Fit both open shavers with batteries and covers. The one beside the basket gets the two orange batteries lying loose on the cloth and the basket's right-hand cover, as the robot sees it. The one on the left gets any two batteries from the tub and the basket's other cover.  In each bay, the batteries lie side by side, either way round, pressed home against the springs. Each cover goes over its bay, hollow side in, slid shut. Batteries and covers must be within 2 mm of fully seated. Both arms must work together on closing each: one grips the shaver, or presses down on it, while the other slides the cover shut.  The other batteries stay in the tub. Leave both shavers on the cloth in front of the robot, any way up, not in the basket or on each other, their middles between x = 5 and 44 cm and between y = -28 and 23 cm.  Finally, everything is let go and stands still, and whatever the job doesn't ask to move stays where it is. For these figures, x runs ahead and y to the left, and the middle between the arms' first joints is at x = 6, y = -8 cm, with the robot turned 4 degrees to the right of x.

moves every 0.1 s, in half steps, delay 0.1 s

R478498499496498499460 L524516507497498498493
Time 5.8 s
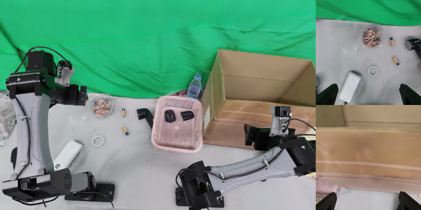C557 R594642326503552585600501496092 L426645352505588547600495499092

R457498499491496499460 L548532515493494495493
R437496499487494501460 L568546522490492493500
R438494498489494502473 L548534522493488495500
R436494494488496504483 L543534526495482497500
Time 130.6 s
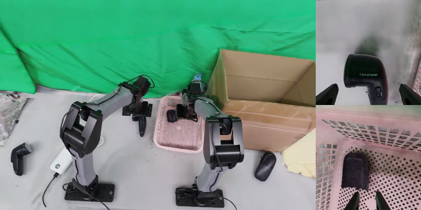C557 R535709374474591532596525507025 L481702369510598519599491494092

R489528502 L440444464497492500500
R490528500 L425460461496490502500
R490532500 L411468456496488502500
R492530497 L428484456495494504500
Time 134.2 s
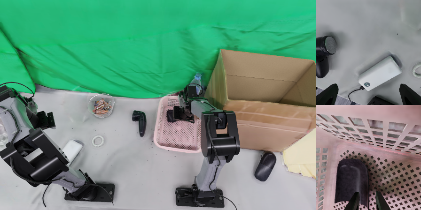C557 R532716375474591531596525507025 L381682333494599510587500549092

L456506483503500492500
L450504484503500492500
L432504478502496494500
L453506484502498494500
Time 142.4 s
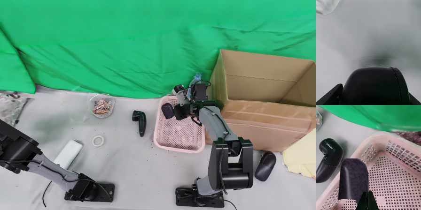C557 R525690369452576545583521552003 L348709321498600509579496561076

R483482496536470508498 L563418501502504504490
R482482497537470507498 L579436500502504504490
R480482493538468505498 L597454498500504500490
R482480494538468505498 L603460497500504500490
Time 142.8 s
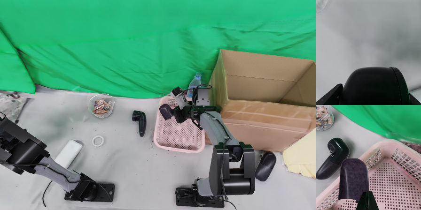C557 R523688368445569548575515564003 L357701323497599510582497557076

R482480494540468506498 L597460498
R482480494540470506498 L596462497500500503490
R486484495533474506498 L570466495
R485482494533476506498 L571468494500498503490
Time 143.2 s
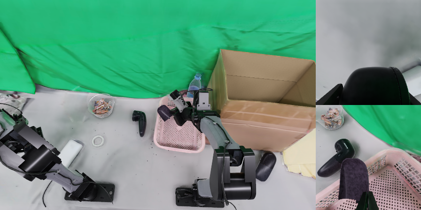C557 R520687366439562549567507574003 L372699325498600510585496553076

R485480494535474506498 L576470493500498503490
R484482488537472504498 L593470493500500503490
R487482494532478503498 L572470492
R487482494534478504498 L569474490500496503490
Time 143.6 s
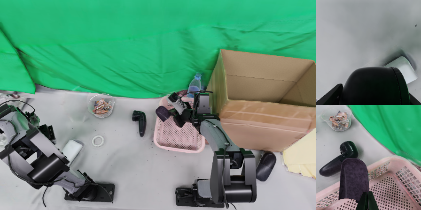C557 R518686365434556550559498580003 L384697326499599510587496549076

R487482491535476503498 L573480491499496502490
R485482487537472504498 L590482491499498502490
R488482489532478503498 L571478489
R488482489534478504498 L568482487500494503490
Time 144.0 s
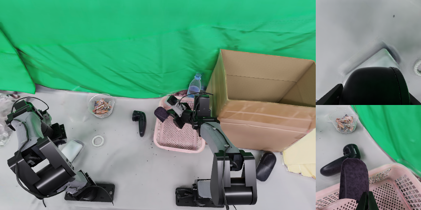C557 R516684364430550550552489584003 L396695328499599510589496546076

R486484488537476504498 L571486489499494502490
R485482487539474503498 L586492490
R489484487532478503498 L564488489499494502490
R488482486535478503498 L560492489500492503490
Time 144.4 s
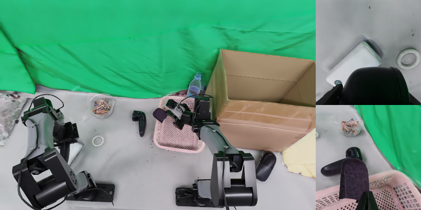C557 R514683363425544550545479587003 L408695329500599510591496542076

R484480484537476504498 L564496489500492503490
R482482480539474503498 L581500494500496503490
R484484484532478503498 L556494493500492503490
R484482484535478503498 L552496496502490504490
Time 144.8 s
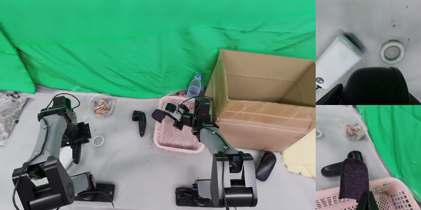C557 R513682361421538548538469587003 L421696330501600509592496538076

R484482481536476501498 L557498496502488504490
R483484478539474501498 L574502499502494504490
R487486481533478502498 L552498500505490503490
R485486480533478502498 L548500505507488505490
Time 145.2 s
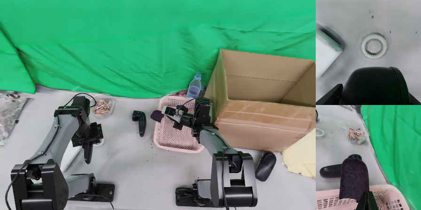C557 R511680360418533547531457585003 L433698331501600507593496535076

R485488480535478503498 L553502508507488505490
R485488477538476502498 L571506514507494505490
R486490478530478502498 L551504514506492502490
R485490477533478502498 L549504518508488503490
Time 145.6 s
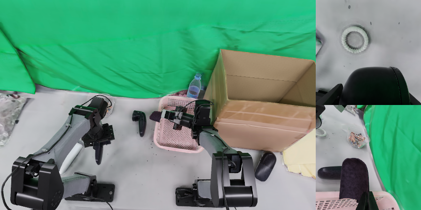C557 R510679359415527545525446580003 L444699330500600506594498533076

R485494477534476500498 L554504524510490503490
R481496474536476501498 L573506525510494503490
R478496472543472501498 L572514529512494501490
R474498467547468499498 L566518535513490499490
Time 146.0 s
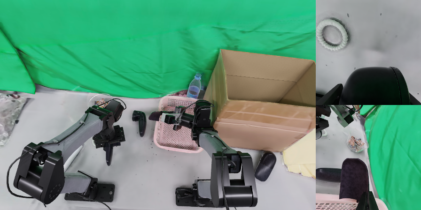C557 R508676357412521542519434573003 L454704330499600504595500531076

R473498466553466498498 L553524540516488499490
R473494466553468498498 L542530537517488497490
R479500471542474500498 L526518533517490497490
R480500469543474499498 L511516525514492498490
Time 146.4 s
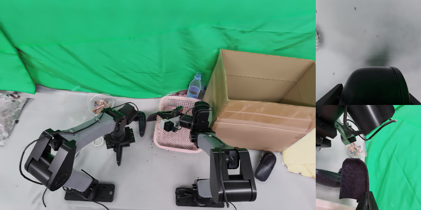C557 R505674354408514535511420558003 L463710333499600504595500532076

R480500469546472498498 L503518517510492500490
R478502465550470499498 L499520512509494501490
R478504465553470498498 L497520510509494501490
R481504464556470498498 L496510512509496501490
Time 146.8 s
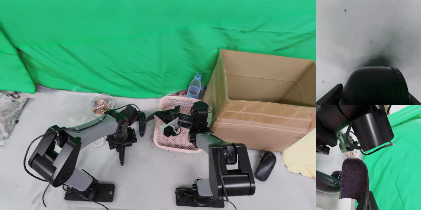C557 R502673352404508528504409541003 L465714334500600506594498534076

R483502466557470499498 L496502512509496501490
R483506466547474499498 L496502509508496503490
R484508467537480499498 L495502511508496503490
R484508467530484499498 L495502511508496503490
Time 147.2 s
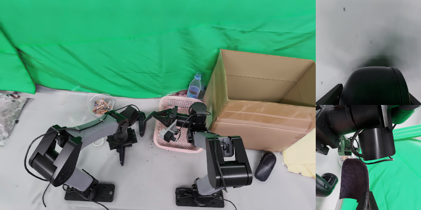C557 R500672350402503519500402519003 L465715334500600506594498534076

R484512467526486499498 L495502511506496502490
R488518469520486500498 L495502511506496502490
R491522474513490499498 L496502509506496502490
R498522479506492499498 L494502508506498502490
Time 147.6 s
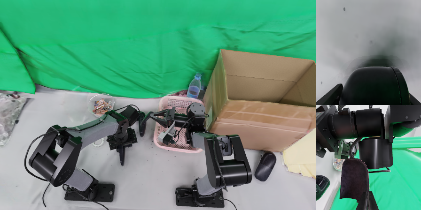C557 R497671347401501515500400506003 L465715334500600506594498534076

R500522480503494500498 L494502508506498502490
R500522483501494498498 L494502508506498502490
R500522483498494499498 L494502508506498502490
R500522483498494499498 L494502508506498502490
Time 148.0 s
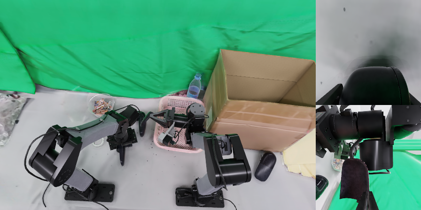C557 R497671347401501514499400503003 L465715334500600507594498535076

R500520486 L494502508506498502490
R501514491 L494502508506498502490
R501504496 L494502508506498502490
L494502508506498502490
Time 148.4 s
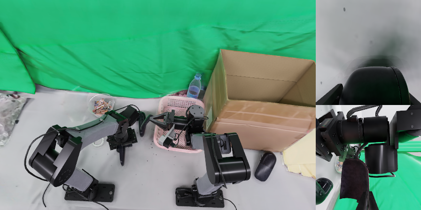C557 R497674345401502511499400504003 L465715334500600507594498535076

L494502508506498502490
L494502508506498502490
L494502508506498502490
L494502508506498502517
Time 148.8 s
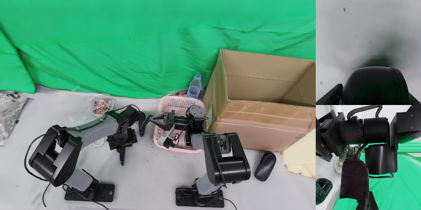C557 R497674344401501511499400503003 L465715334500600507594498535076

L494502508506498502517
L494500508506498502515
L497496505
L496496502
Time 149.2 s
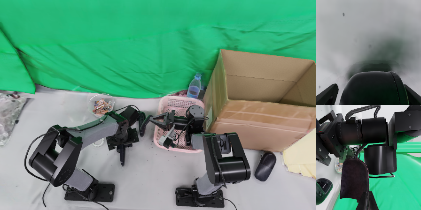C557 R497674344401501511499400503003 L465715335499600510594497535092

L496496499
L497486498
L500476497
L502454494
L500434493
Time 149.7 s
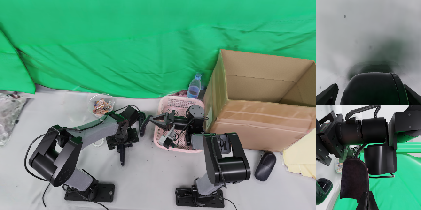C557 R497674344401501511499400503003 L464715335499600510594498535092

L502412494
L501404491
L499402487495502497500
L498402486487504494500
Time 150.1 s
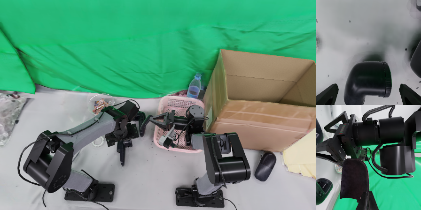C557 R497674344401501511499400503003 L465705336500599512593495536092

L500420486481512482500
L503440482472520470500
L505458479469526461500
L517462480470532452500
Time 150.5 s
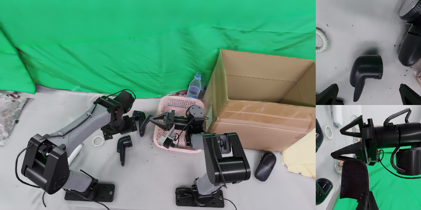C557 R497674344401501511499400503003 L464694338506599508594491534092

L527464483475536445500
L534462487480536442500
L537456489487534439500
L539452493492532435500
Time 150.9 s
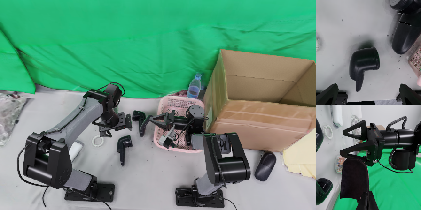C557 R497674344401501511499400503003 L464692339526596497593475526092

L540450496498530434500
L538448498502528432500
L539446501506526433500
L539442503510524431500
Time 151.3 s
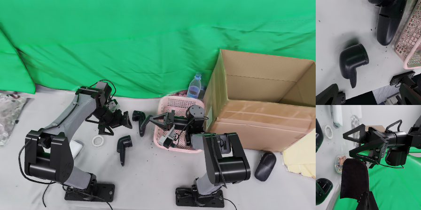C557 R497674344401501511499400503003 L466689340548587492587453517092

L539440503514522432500
L538438505518518430500
L538438505521514429500
L537444504523512430500
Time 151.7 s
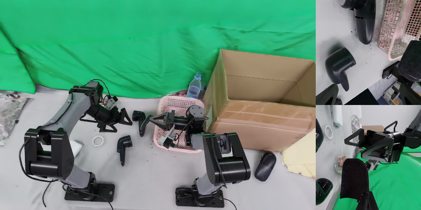C557 R497674344401501511499400503003 L468685342568573494574432506092

L535450503526508433500
L533452509530506433500
L531450515536502435500
L530444519542500434500
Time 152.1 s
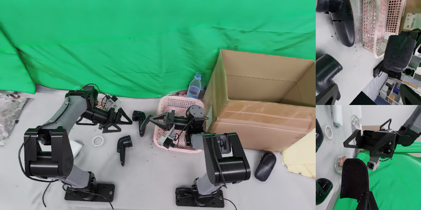C557 R497674344401501511499400503003 L471683342583556496556417498092

L536448518536500447500
L537446517531500460500
L538446515524502470500
L537452509517502476500
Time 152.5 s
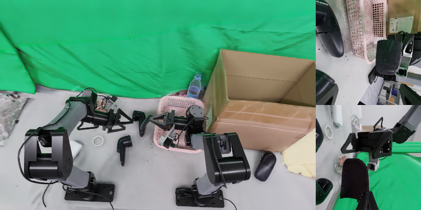C557 R497674344401501511499400503003 L474682344591542503542410489092

L535458506511502478500
L532464503508502479500
L530462502507502480500
L530462499507504480500
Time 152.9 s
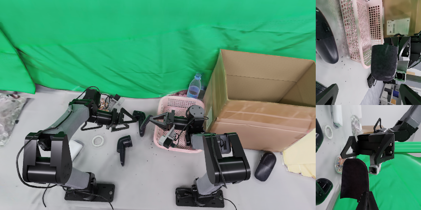C557 R497674344401501511499400503003 L478682345591541504541410488092

L524460497507504480500
L518462498508504481500
L513462495508504481500
L513462492508506481500
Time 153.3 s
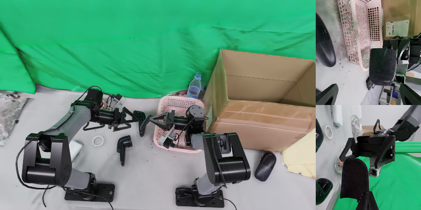C557 R497674344401501511499400503003 L480681346591540505540409488092

L513462492507506483500
L513462492507506483500
L513466492507506483500
L509472494505506486500
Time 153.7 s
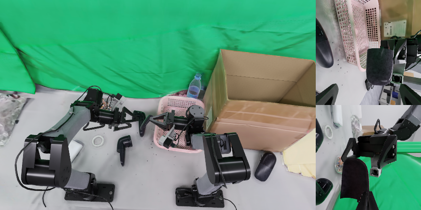C557 R497674344401501511499400503003 L480679346592538505538409486092

L508484496503504490500
L504492498499502494500
L501496498
hold
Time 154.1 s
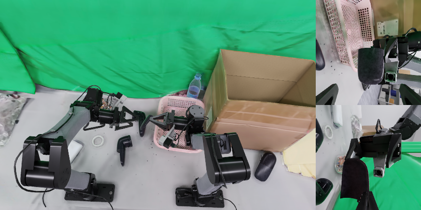C557 R497674344401501511499400503003 L482677345594533504533407484092

hold
hold
hold
L516506499502498501481
L531508498504498501481
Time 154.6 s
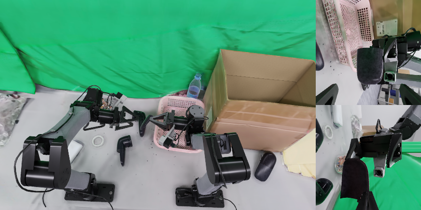C557 R497674344401501511499400503003 L482676345595532504532407484087

L530508499504498501490
L526506511506494502500
L522508521508492503500
L520512517507492505500
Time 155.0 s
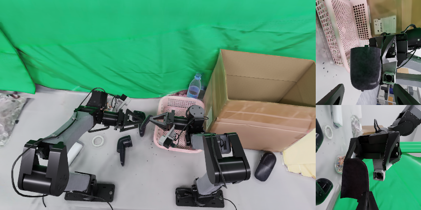C557 R497674344401501511499400503003 L487677343595530502530406483073

L516512519507490505500
L514510522505490506500
L512510521505490506500
L512510521505492506500
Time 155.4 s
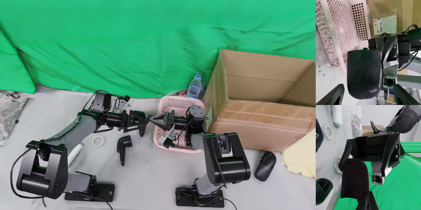C557 R497674344401501511499400503003 L490678342596529502529406483073

L512514518505490506500
L513516519505490506500
L509516519505490506500
L502510521505490506500
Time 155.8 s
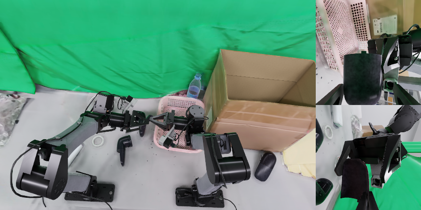C557 R497674344401501511499400503003 L493679342596529502529406483073

L498508520505490506500
L496510519505492506500
L497510518505492506500
L497510518505492506500
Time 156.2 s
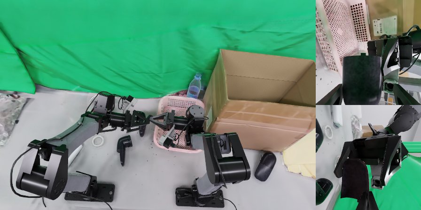C557 R497674344401501511499400503003 L493679343596529503529406483073

L497510515504492505500
L497508510502494504500
L498506506
hold
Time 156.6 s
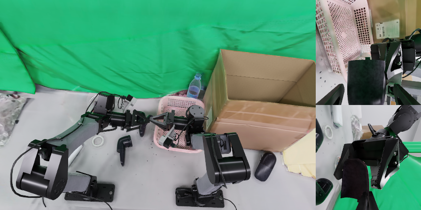C557 R497674344401501511499400503003 L493680345595531506532407482073

hold
hold
hold
hold
L501500498500502500475
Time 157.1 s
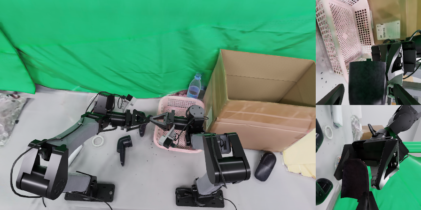C557 R497674344401501511499400503003 L493680345594532507533407482073

L501500498500502500475
L501500498500502500488
hold
hold
